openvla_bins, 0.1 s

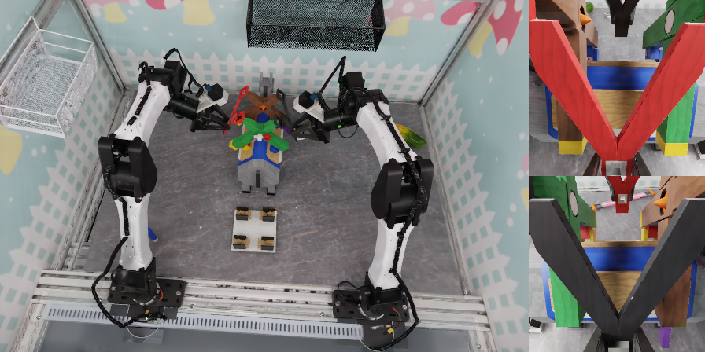R 88 -130 916, -87 19 46, 8 -86 51, 21. L -110 -150 928, 85 32 41, -8 86 -50, 21. Camera 944, 1 -49 -87

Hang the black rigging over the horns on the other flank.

128 128 128 128 128 128 0 128 128 128 128 128 128 0
